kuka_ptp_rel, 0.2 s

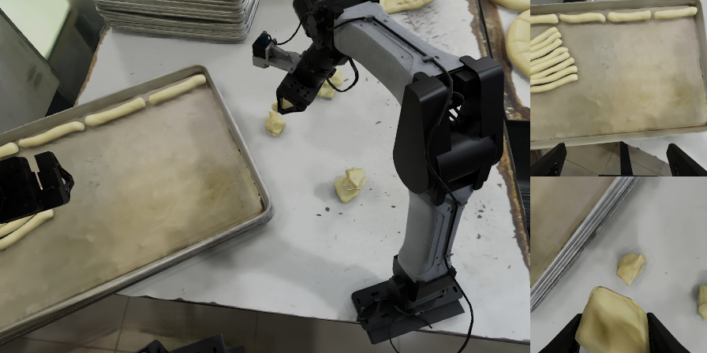R joints 4 113 98 -62 -21 -39, 424 -141 148, 19 37 -91, 72 -69 -13, 56. L joints 13 76 97 -84 6 11, 269 278 321, 46 0 -89, 2 -100 1, 95. Camera 0 4 719, 43 -7 -90, -30 -95 -6

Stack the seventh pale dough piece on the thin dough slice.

R: PTP_REL {A1 0.43, A2 0.77, A3 -1.57, A4 2.58, A5 0.09, A6 0.41}
R: GRIP(54.4)
L: GRIP(94.6)
